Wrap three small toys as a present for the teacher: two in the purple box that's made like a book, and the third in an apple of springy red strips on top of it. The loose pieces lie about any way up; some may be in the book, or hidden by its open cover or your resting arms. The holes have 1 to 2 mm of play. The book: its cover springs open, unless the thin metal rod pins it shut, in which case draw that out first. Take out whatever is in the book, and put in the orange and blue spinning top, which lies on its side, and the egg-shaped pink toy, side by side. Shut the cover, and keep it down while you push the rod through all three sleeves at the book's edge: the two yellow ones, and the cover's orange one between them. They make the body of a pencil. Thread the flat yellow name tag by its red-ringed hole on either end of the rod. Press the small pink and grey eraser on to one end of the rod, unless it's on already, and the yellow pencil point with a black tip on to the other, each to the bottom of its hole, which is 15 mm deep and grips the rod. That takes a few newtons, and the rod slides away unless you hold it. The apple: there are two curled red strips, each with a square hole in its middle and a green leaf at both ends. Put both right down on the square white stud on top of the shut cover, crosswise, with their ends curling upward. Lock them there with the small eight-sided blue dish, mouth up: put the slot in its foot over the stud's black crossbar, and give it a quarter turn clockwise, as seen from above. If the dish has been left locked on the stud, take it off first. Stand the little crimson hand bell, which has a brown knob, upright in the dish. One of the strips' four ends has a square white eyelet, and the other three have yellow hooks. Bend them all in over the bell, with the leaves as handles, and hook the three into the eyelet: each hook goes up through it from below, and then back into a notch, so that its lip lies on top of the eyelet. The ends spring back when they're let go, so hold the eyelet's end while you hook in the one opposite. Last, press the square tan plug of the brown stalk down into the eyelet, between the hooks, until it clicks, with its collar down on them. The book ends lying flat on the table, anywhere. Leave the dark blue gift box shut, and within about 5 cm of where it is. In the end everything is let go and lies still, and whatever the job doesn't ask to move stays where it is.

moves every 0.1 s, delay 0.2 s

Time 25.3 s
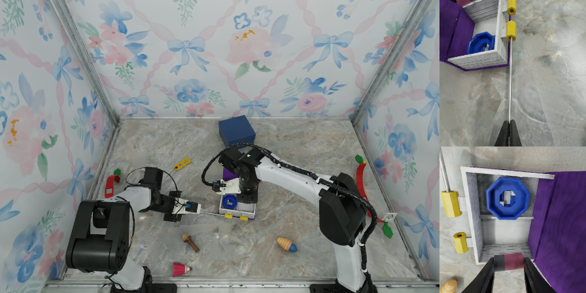C552 R521702352504599510505490599032 L477713345573568511484531406002

R492473468497474501500
R492476469497473502500
R491479468497473502500
R492486466496473501500
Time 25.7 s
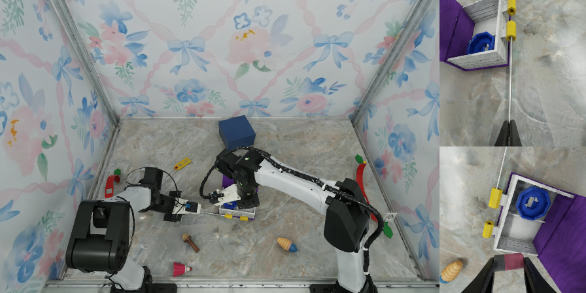C552 R518697344504600508480493598032 L477713345573568511484531406002

R493492465496473500500
R494497465496473500500
R493498466496473501500
R492501468496473502500
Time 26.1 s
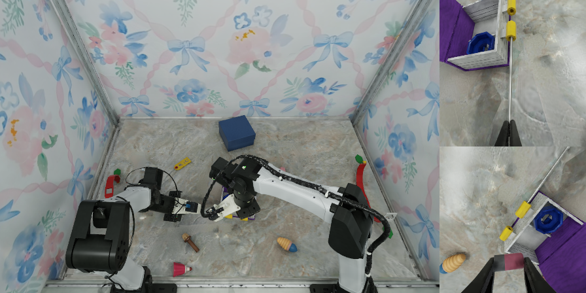C552 R516698333505600505452498588032 L477713345573568511484531406002

R490504469496473503500
R489508470496473504500
R489509472497475504500
R489504478497480504500
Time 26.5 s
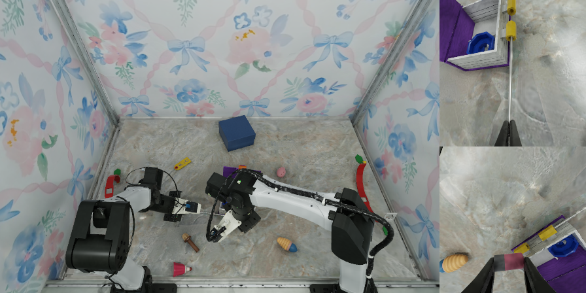C552 R515704324507600502432503573032 L477713345573568511484531406002

R489502483498484505500
R490501486498488505500
R493503486498489504500
R493501487498491503500
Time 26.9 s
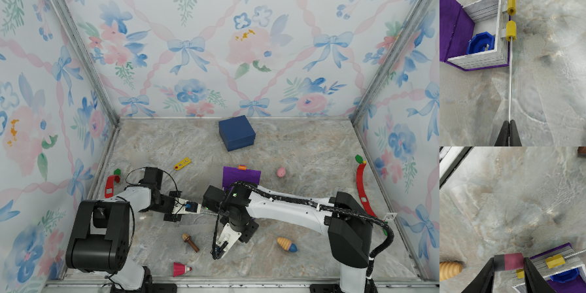C552 R513707321506600501422504563032 L477713345573568511484531406002

R493499488498492503500
R494499489498493503500
R495501489498493502500
R496502488498493502500
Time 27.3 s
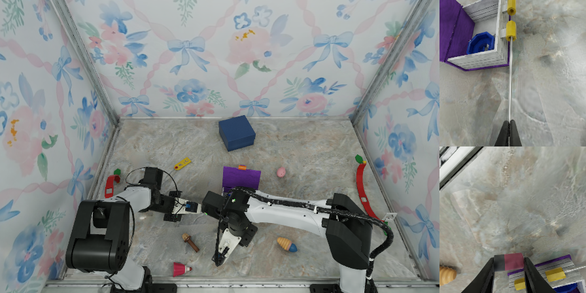C552 R512710318505600501418503557032 L477713345573568511484531406002

R495500489498494502500
R496499491498496502500
R496496492498497502500
R497496493498498502500
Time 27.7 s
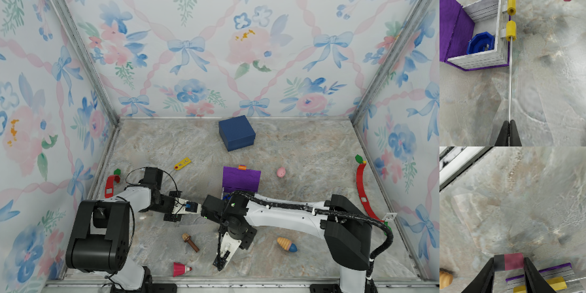C552 R512711317504600502416503554032 L477713345573568511484531406002

R498496493497498501500
R498496493497498501500
R498495493
R499495495
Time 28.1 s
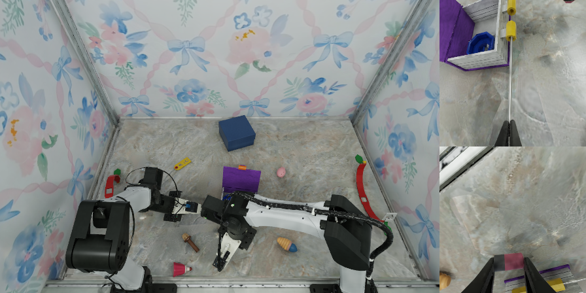C552 R511711317504600501415503553032 L477713345573568511484531406002

R500495497
R500496500
R499496501
R498496502
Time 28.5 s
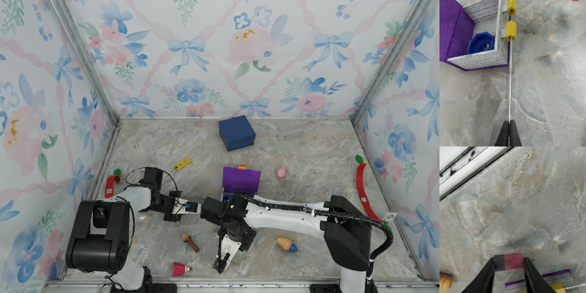C552 R512711315504600499414504551032 L477713345573568511484531406002

R498496502
R498496502
R499498501
R499498501
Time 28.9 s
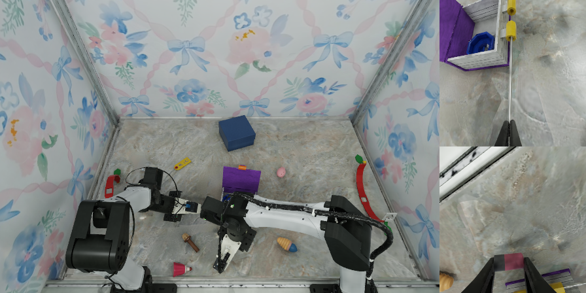C552 R511711315504600499414504551032 L477713345573568511484531406002

hold
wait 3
R500508500502502503500
R500514500502502505500
R501519499503503506500
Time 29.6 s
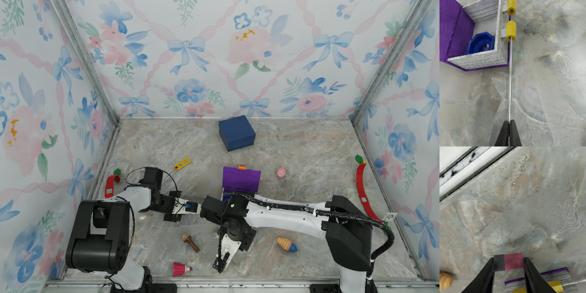C552 R511710315503600499414503551032 L477713345573568511484531406002

R500521499503503506500
R497517500502503506500
R496514501502503505500
R495513501501502503500
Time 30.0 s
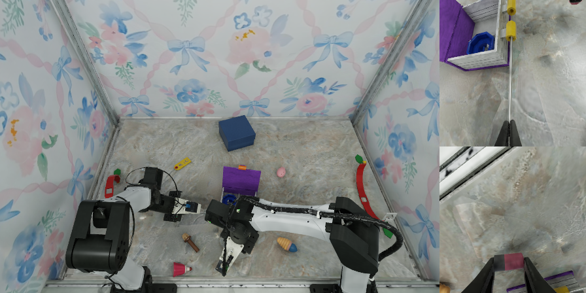C552 R513715315499600501415498552032 L477713345573568511484531406002

R497514501501502502500
R499516500
R501518499
R502516498
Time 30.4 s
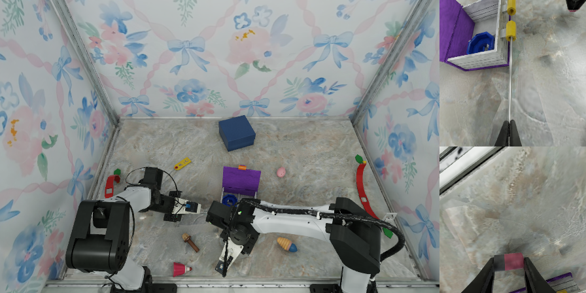C552 R511716315495600503415494553032 L477713345573568511484531406002

R502514498
R503513498
R503513498
R504513498
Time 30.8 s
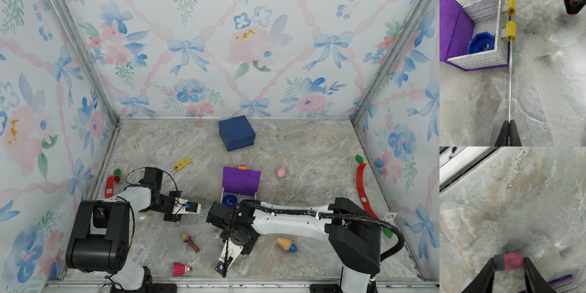C552 R511717315494600503415493553032 L477713345573568511484531406002

R503512498
R502509499
R501507499
R501504499
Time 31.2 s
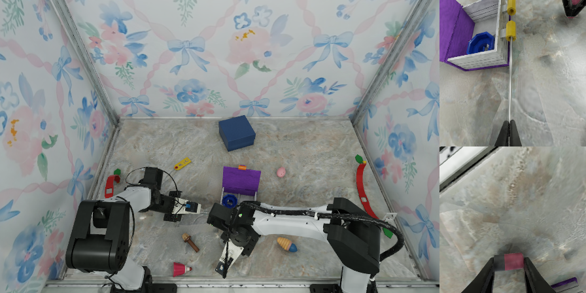C552 R511719315495600503416494554032 L477713345573568511484531406002

hold
hold
hold
hold
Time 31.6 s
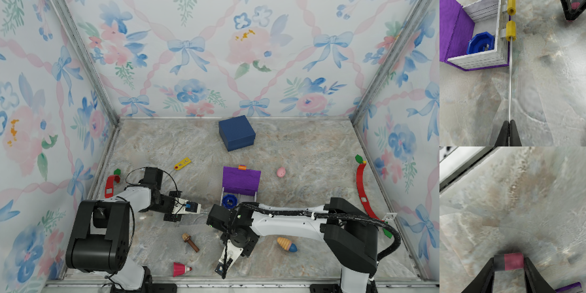C552 R511720315495600503416495554032 L477713345573568511484531406002

R501500500500500500514
R501500500500500500510
R501500500500500500506
hold
hold
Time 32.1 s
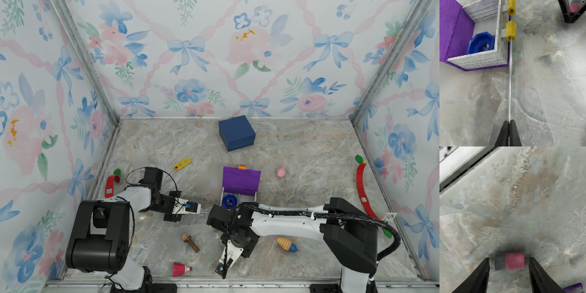C552 R512720315496600502416495554042 L477713345573568511484531406002

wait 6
R500491500
R501483500
R501476500
R500468501
R498460504501502502500
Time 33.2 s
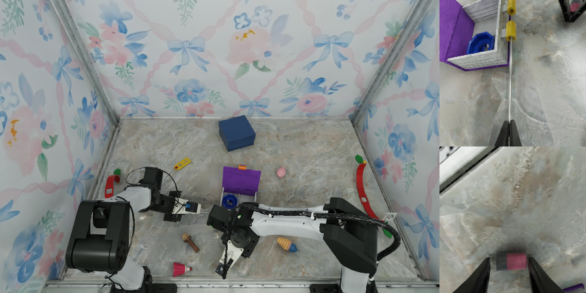C552 R513720314497600502416497554042 L477713345573568511484531406002

R499456506501503502500
R502453511499511502500
R505450516497518502500
R506453520496523502493
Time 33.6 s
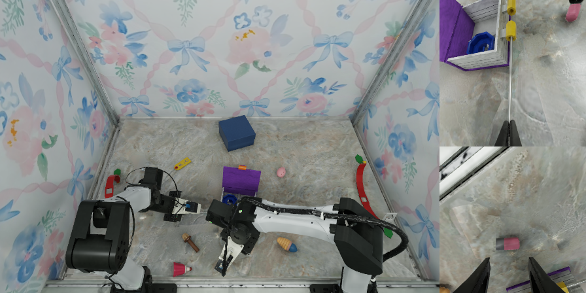C552 R511710315496600502417495555042 L477713345573568511484531406002

R506457521495525503493
R507464518494526503493
R507469516493526502500
R505473517493527502495
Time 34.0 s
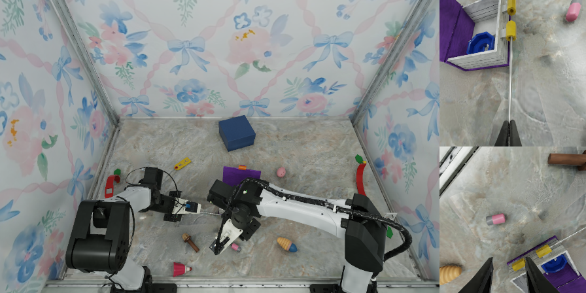C552 R512698323493600502432494573034 L477713345573568511484531406002

R504478517493527503500
R503486517492527502495
R503492517492527502500
R501495519492527502494
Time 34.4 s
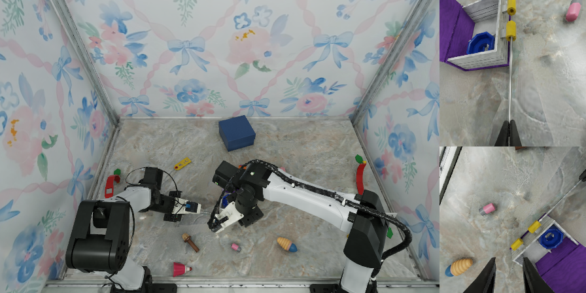C552 R514691329491600499453496588028 L477713345573568511484531406002

R500497519492527503500
R500500520493527503495
R499502520493527504500
R498507521494527504500
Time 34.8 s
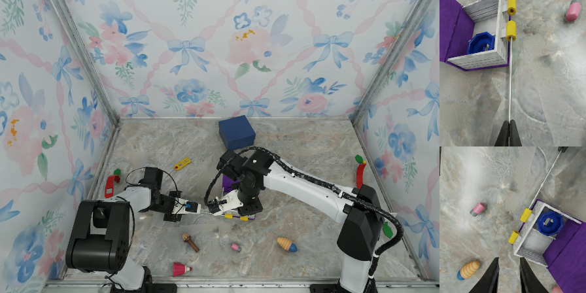C552 R515691336489599496478501597021 L477713345573568511484531406002

R496510524494527505500
R490517525496523505500
R486521524497518505500
R484521521498513505500
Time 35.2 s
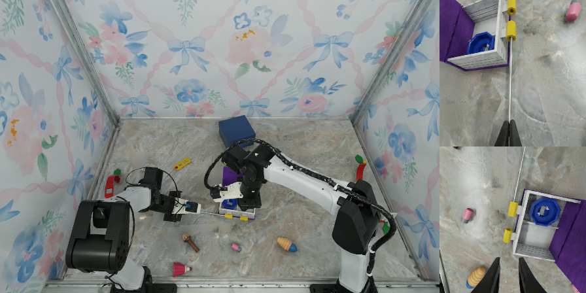C552 R517695342487599494503507600020 L477713345573568511484531406002

R484517519499509505500
R485512517500506505500
R486508515500504504500
R486505514500502504500
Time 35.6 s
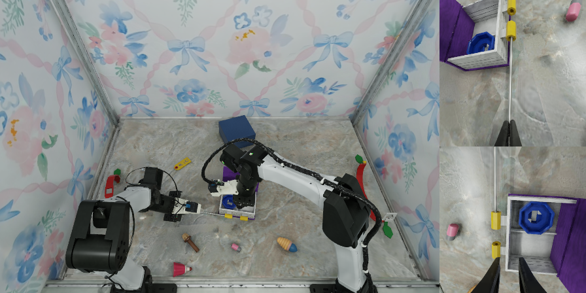C552 R514703346486599493512509599020 L477713345573568511484531406002

R487502514501502505500
R488501512501502505500
R489501512501502504500
R489503512500501504500
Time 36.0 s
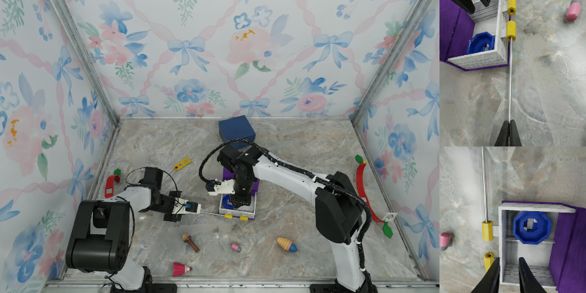C552 R512705348486599493513508599020 L477713345573568511484531406002

R490502511500501504500
R491500509500501504500
R493497508500501504500
R493496508501501504500
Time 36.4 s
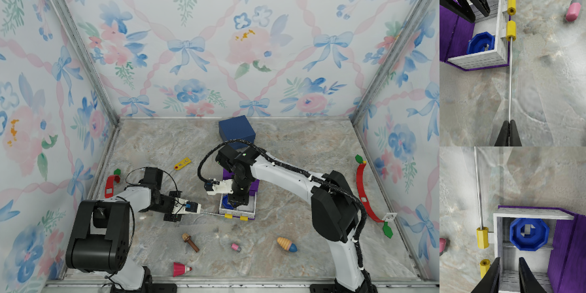C552 R511707349486599493513509599020 L477713345573568511484531406002

R494496508501501504500
R494496508500501503500
R495497507500501503500
R497498504
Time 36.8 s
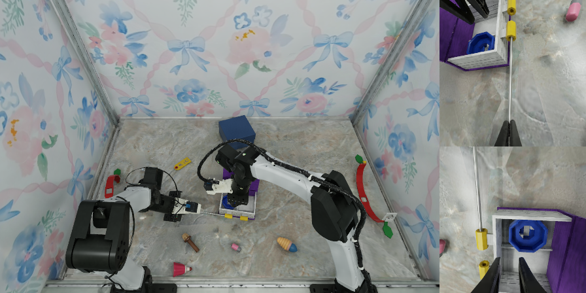C552 R510707350484599494514509599020 L477713345573568511484531406002

hold
hold
hold
R498509497
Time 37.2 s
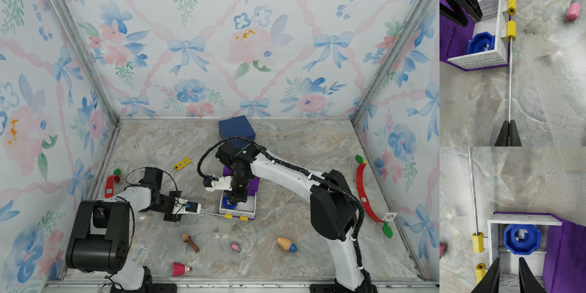C552 R509706351482598494514509599020 L477713345573568511484531406002

R496515496
R494520494
R497518495
R496517495
R496515495
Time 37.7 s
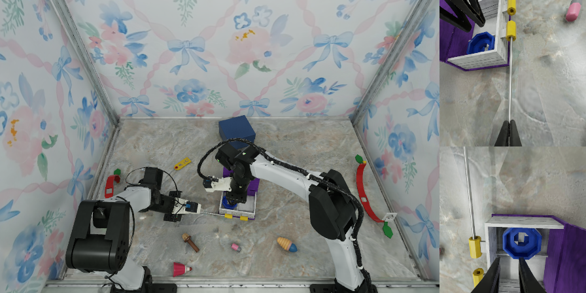C552 R509710352482598494515509598020 L477713345573568511484531406002

R496515494
R497514494
R497513494
R497513494
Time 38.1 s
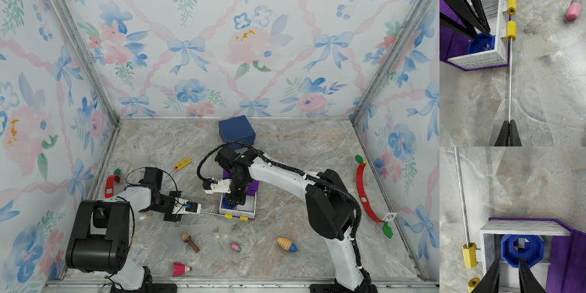C552 R508712352481598494515509598020 L477713345573568511484531406002

R497515493
R497514493
R498511493
R498508494
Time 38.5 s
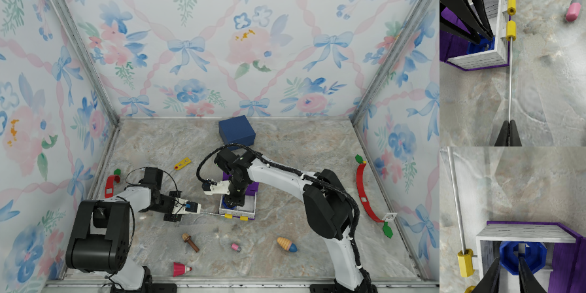C552 R507715352481598494515509598020 L477713345573568511484531406002

R499507495
R499507494
R500507494
R500507495
R501505497
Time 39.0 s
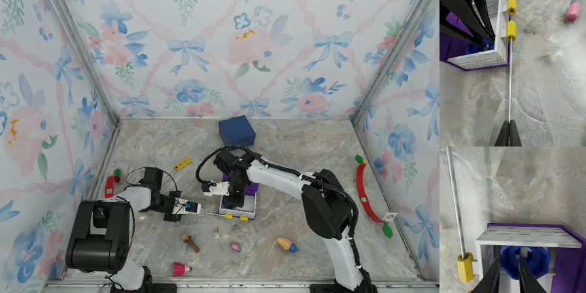C552 R507716351481598494515509598020 L477713345573568511484531406002

hold
hold
hold
R501499500500501499480
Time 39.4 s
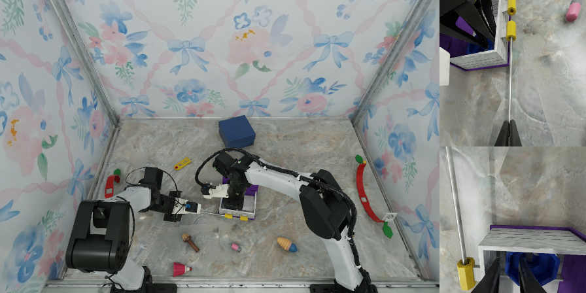C552 R507717350482598493515509598020 L477713345573568511484531406002

R501499500500501499480
R501499500500501499494
R501499500501500499495
R501499500501500499496
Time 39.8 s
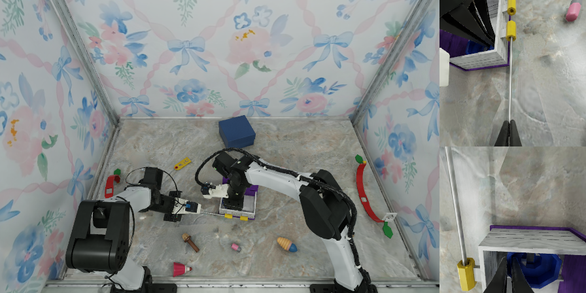C552 R507717350482598493515510598005 L477713345573568511484531406002

R501499501501500499496
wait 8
R501487501
R501476501
R501465501
R499456502
R499451501
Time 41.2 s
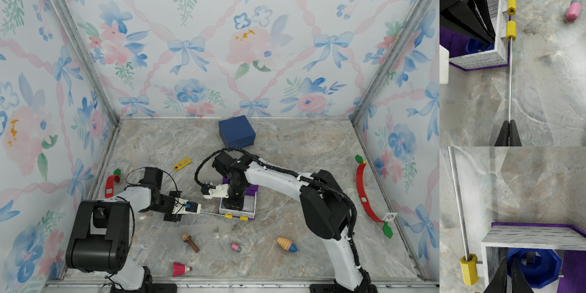C552 R507714350484598493516510598005 L477713345573568511484531406002

R501448499501500502496
R503441500503500505496
R505435499504501506496
R505424499507501509496
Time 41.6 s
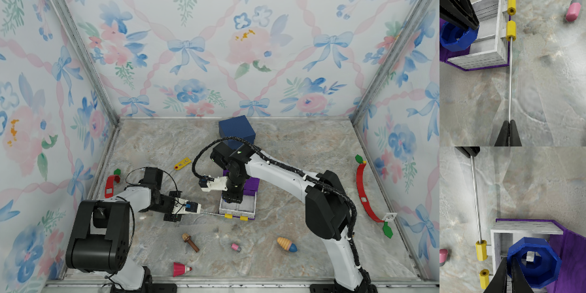C552 R506704351483598494516509598005 L477713345573568511484531406002

R503415501509501513496
R503412500510500514496
R504412500509500513496
R518432501506504509496
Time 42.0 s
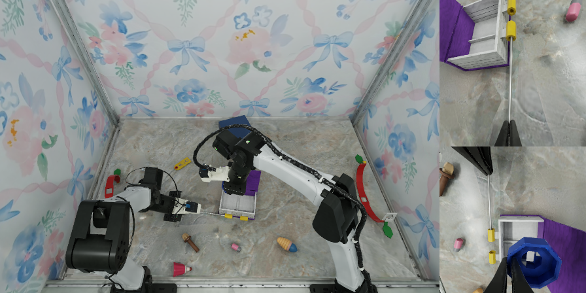C552 R506684351476597501515503599005 L477713345573568511484531406002

R534453501503508504496
R545472500499510500496
R549485504499512499496
R549493506500513499496
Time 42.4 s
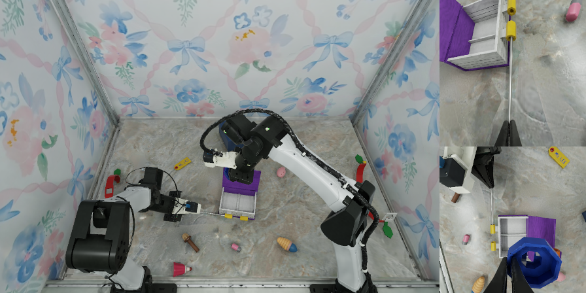C552 R511669352471595507520499598005 L477713345573568511484531406002

R549498506500513498496
R545499510503513500496
R542500513504513501496
R541502512504513501496
